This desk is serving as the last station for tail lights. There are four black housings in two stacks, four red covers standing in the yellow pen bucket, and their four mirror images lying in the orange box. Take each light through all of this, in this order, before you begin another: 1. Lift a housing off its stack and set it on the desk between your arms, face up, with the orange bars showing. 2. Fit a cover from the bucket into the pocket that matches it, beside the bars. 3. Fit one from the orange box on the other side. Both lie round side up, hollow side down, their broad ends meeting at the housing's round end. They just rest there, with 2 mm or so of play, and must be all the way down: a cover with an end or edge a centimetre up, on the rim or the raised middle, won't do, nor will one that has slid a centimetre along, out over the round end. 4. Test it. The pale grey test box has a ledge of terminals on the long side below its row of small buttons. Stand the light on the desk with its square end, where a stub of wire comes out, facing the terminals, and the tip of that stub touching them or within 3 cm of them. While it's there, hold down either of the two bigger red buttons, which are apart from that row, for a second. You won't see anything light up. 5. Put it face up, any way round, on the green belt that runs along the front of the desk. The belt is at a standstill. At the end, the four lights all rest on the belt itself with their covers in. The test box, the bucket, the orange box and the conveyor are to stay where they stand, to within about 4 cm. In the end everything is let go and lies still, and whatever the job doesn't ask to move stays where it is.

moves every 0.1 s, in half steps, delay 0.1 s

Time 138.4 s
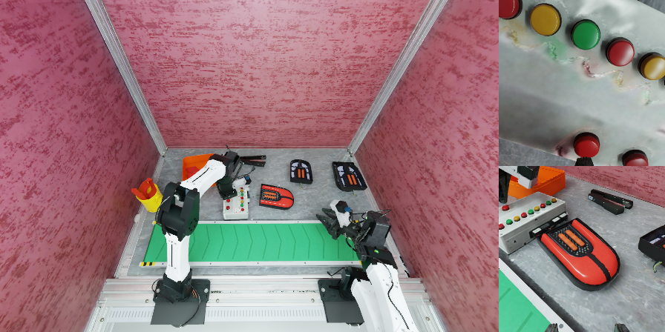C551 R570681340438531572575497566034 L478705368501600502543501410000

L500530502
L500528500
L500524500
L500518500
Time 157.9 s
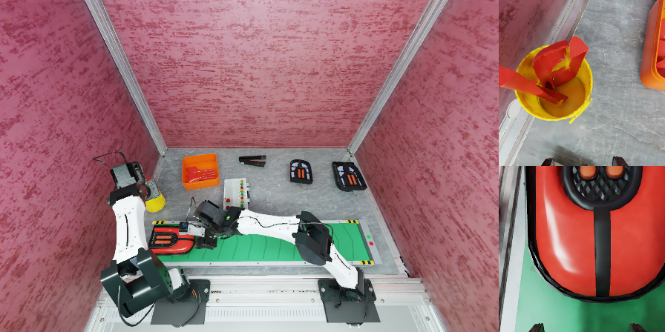C551 R449702318438578494495504600050 L401673358476578557591497541036

R497460538510510509500 L461514491495482505500
R495460540510510509500 L462516489492484506500
R493458539512510509500 L463516489492484506500
R492458533510510511500 L469516491492488506500
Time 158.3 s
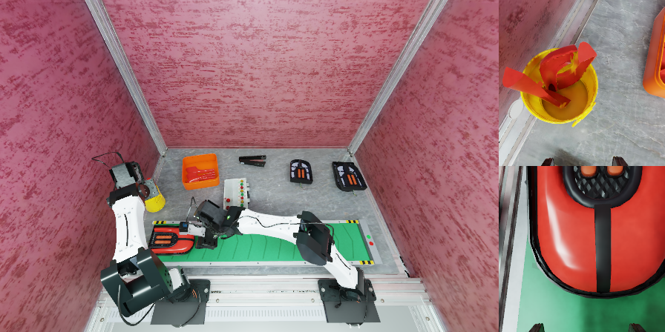C551 R450701318439579495496503600050 L398674358473578556589497546036

R493464529508508508500 L479510493495492505500
R495474519506506508500 L489504495
R493488511503502505500 L497502497
R496500501
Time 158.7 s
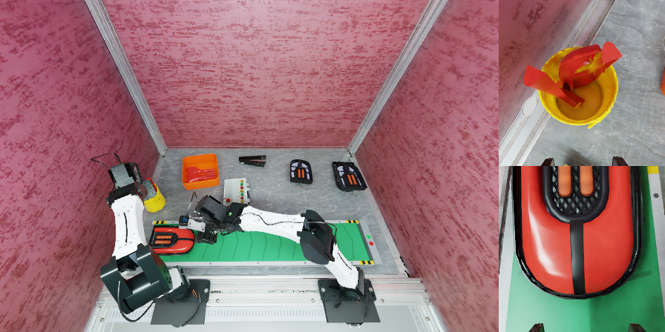C551 R449696322436577500499499600050 L396674357469579553587500550036

R499506498
R499506498
R499506498 L502502500
R499506498
R499508498
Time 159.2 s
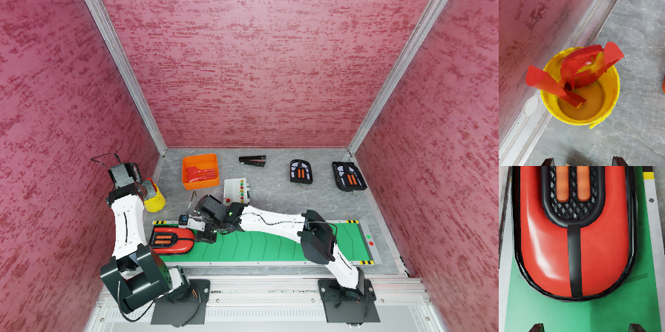C551 R449695322435576501499499600050 L396674357469579553587501550036

R499508498
R499506498
R499506498
R499506498
R499506498
R500508498
R500508498
R500510498
R500508498
R522506513499506498472
R540502530497512495472
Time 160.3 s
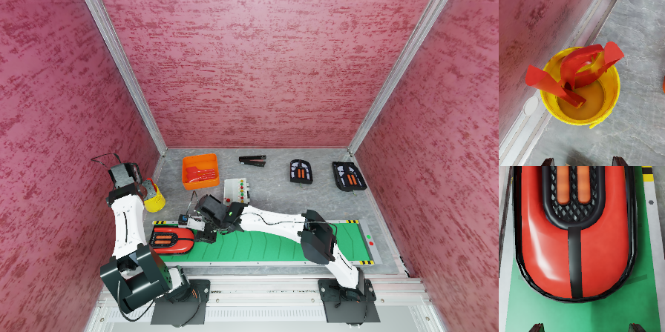C551 R449695322435576500499499600044 L396675357469579553587501550035

R573498556494522492485
R600480575494530492500
R618458583493536494500
R623450580495538495500
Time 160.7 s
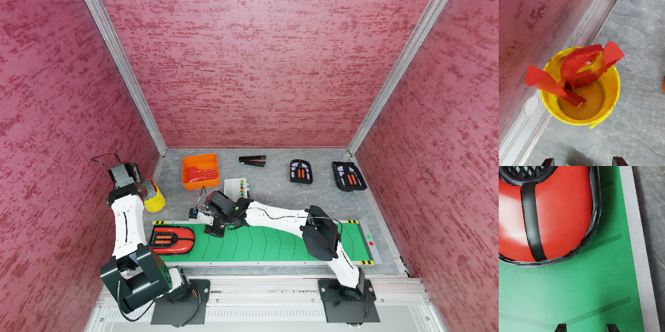C551 R461698333440580505513504599023 L396675357469579553587501550035

R627462573494540492500
R632480568490542489500
R639496565489544487500
R641498564489546485500
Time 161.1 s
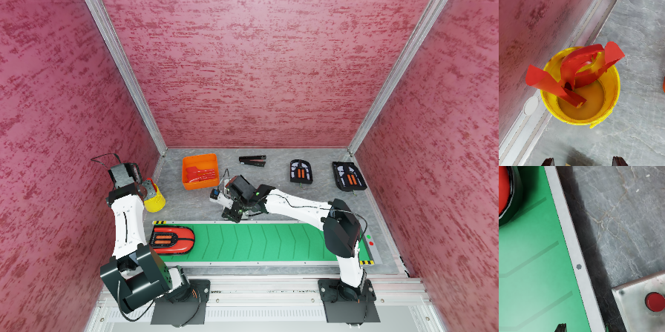C551 R477694344442581513531507595023 L396675357469579553587501550035

R642496562489546485500
R640494559489548487500
R643496556487550487500
R645498555485552486500
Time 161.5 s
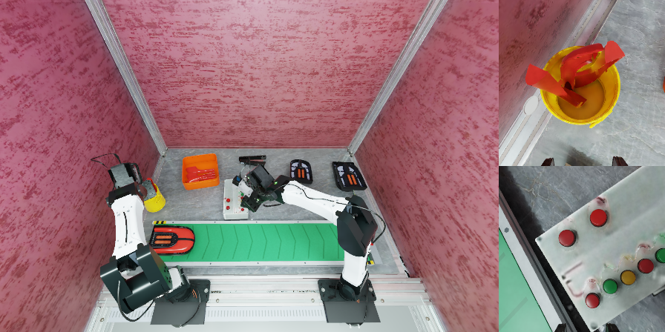C551 R497693357450584520553511584023 L396675357469579553587501550035

R643500554483554486500
R642500554483554486500
R642500554481554485500
R639496555481556485500
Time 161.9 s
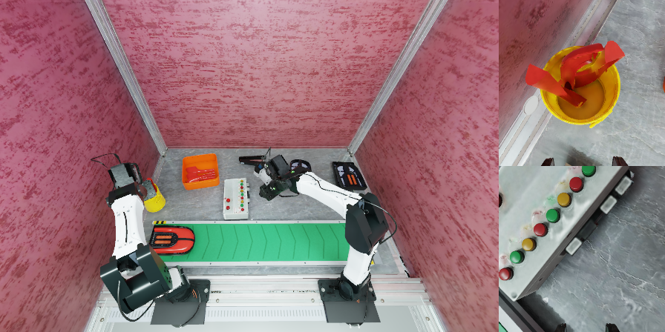C551 R521694371462589526577515562023 L396675357469579553587501550035

R633488562482556488500
R629492565482556488500
R629510563478554487500
R630524557475554486500
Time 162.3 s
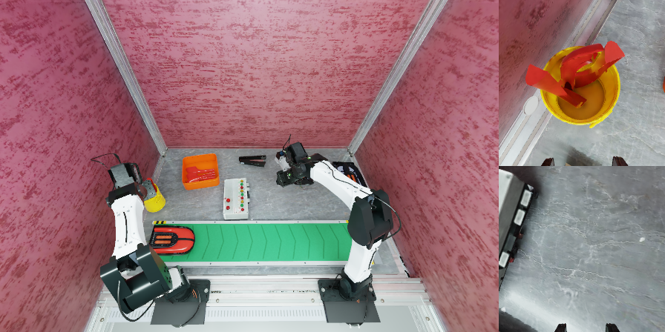C551 R540690385471590532592517536023 L396675357469579553587501550035

R631526555473554485500
R629524553474554488500
R630524551476552488500
R631528545474550490500
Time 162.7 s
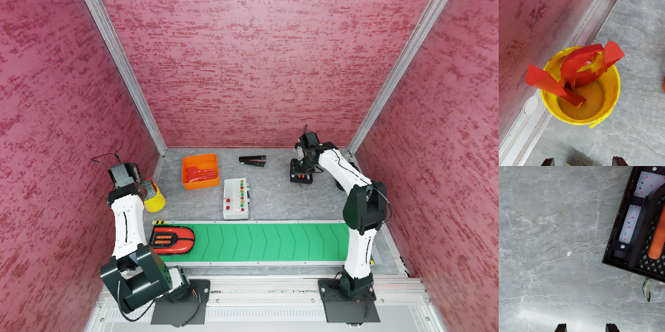C551 R557691397480593531598517511023 L396675357469579553587501550035

R629536538474548490500
R626540532474546490500
R606542512474538490500
R588538502477532493500
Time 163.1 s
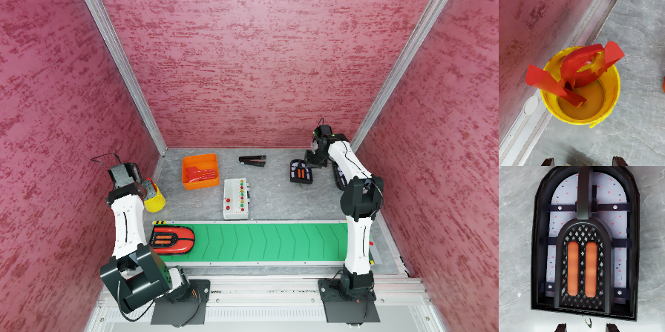C551 R579695410489595528597516482023 L396675357469579553587501550035

R555530484479520493500
R530522476483510494500
R514516475485504492500
R511514478489502493500
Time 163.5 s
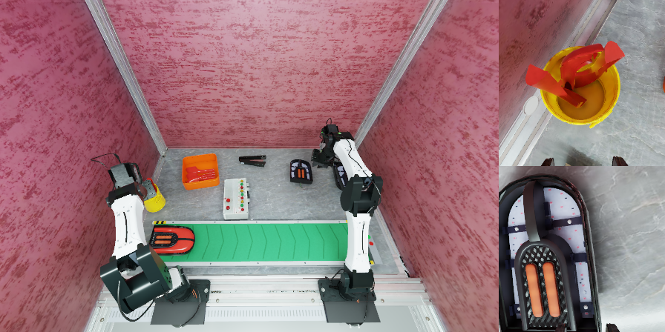C551 R585697411491597525595515474023 L396675357469579553587501550035

R510512482489502493500
R510514482491502494500
R508512485491502494500
R507510489493500494500
